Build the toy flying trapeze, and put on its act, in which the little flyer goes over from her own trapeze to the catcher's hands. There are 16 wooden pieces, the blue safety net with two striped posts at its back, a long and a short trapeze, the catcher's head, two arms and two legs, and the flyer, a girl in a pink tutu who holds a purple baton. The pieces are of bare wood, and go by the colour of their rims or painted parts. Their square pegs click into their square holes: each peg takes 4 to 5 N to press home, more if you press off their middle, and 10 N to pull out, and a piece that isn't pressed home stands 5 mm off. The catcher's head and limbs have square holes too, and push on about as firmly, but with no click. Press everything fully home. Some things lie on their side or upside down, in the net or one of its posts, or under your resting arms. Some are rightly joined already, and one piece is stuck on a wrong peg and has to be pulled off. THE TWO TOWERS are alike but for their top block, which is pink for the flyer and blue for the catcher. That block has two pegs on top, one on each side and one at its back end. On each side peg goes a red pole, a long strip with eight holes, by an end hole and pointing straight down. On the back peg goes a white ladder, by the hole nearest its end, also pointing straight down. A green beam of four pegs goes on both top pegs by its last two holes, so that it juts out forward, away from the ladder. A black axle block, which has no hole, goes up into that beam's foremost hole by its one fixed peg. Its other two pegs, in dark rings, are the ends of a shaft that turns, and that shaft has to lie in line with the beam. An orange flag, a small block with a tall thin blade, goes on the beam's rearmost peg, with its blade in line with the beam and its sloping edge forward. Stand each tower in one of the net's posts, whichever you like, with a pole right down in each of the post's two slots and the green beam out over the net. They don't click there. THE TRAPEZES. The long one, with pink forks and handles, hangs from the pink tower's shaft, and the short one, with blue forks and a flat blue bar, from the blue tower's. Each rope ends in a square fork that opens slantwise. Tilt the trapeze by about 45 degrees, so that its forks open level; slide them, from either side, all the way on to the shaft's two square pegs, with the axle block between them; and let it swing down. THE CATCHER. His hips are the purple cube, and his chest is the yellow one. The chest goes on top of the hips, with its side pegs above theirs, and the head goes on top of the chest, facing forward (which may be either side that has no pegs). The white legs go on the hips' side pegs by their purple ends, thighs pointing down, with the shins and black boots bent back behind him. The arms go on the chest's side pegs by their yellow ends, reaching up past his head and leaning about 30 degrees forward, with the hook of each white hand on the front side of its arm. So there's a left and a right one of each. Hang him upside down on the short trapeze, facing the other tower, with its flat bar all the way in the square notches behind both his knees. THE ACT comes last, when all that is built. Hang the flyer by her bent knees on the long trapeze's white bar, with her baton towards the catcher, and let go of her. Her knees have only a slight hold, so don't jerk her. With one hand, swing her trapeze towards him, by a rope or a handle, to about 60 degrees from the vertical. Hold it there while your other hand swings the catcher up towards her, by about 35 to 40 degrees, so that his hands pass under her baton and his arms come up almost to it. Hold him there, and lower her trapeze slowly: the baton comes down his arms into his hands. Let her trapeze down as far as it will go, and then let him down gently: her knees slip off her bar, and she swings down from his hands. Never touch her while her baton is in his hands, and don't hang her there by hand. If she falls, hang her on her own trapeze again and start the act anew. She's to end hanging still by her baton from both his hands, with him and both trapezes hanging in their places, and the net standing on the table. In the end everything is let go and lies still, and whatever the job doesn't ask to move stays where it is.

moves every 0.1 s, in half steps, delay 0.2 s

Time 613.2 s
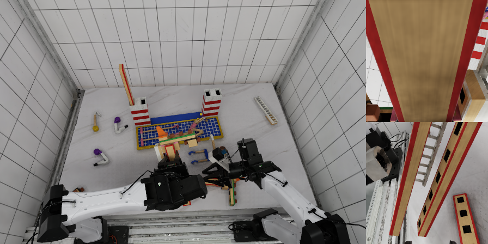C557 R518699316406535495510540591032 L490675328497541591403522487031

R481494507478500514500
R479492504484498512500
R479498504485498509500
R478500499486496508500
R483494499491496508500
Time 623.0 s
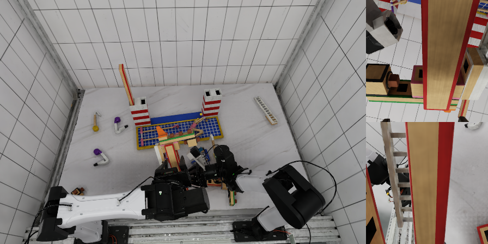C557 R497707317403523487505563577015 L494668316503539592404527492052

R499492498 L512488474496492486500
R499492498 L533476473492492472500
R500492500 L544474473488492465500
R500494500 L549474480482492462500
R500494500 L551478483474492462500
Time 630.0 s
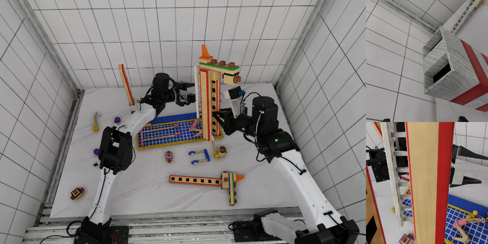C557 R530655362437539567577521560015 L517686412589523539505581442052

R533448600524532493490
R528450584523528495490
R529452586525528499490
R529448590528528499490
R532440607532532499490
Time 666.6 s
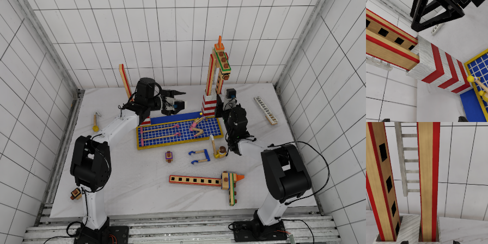C557 R543680402485503599599500515037 L500682390584538539500571429052

R499494494 L438516460487490513500
R501504497 L438524456483490515500
R500508500 L427538446478488518500
R500508500 L442530458483490515500
R500506500 L441530457483490515500
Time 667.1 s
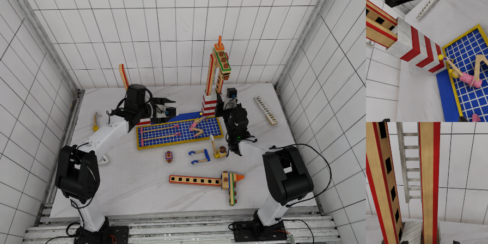C557 R543678401485501599599500514037 L489684382578547540500564423052

R500506500 L439534453481490514500
R500508500 L425542443477490516500
R500508500 L441532457482492513500
R500506500 L441532454482492513500
R500506500 L440536448481492514500
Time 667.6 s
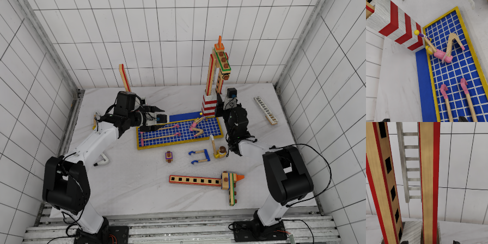C557 R543678401486501599599500514037 L477688373571558540501556417052

R500508500 L429544438477490516500
R500506500 L442534451481492514500
R500506500 L444534450481492514500
R500506500 L441538442479490515500
R500506500 L428544432475488517500
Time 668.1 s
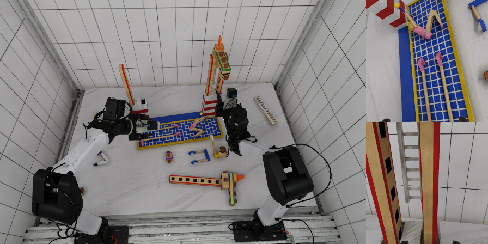C557 R543678401486501599599500514037 L467692365564566538503548412052

R500506500 L443534446480492513500
R500508500 L445532445480492513500
R500506500 L442538439478492514500
R500506500 L432544427473488514500
R500506500 L447532441477492512500
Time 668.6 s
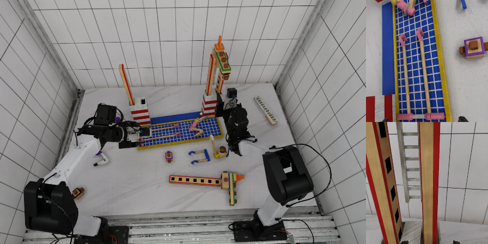C557 R543678401486501599599500514037 L455697355556575536507539408052

R500506500 L448530438477492512500
R500506500 L445532433475492513500
R500506500 L433536421472488512500
R500504500 L448530434476492510500
L451528431475492508500
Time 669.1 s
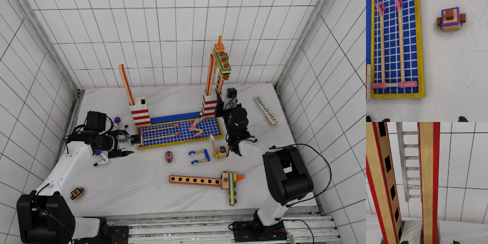C557 R543678401486502599599500514037 L444700346548582532513530405052

L448530426473490509500
L436532415470486512500
L453524428473490509500
L455520427472490508500
L452522421471488506500
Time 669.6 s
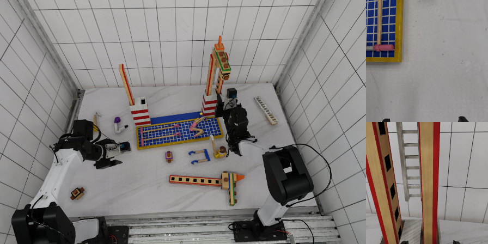C557 R543678401486502599599500514037 L434703337541587528520521404052

L439522411468482505500
L456518424473488505500
L459514425472488503500
L455512422471486502500
L442508416469480503500
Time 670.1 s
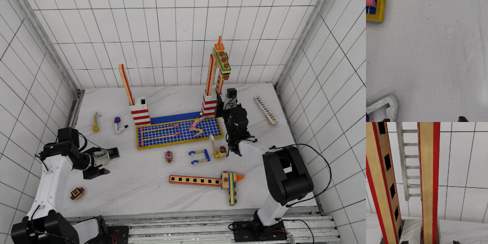C557 R543678401486502599599500514037 L422704327533592523532512406052

L437504416471476502500
L438498421473476502500
L443496429477476500500
L440494440482476502505
L436494450484476500505
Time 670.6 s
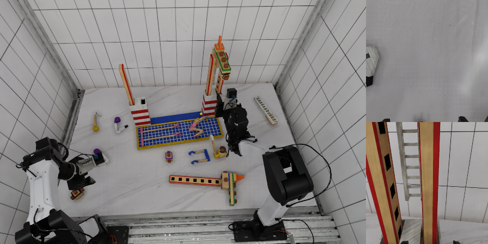C557 R543679401486502599599500514037 L407705316525595519552503415053

L439496458487476501500
L438514468488478500500
L442530474490480499500
L444538481490480499500
L460534485493486500500
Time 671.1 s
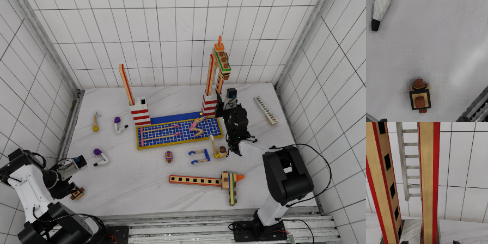C557 R543679401486502599599500514037 L392706311517597520568503427057

L483540487493492497500
L499544487494496494500
L504546488493498493500
L505542490493496493500
L505536490493496493500
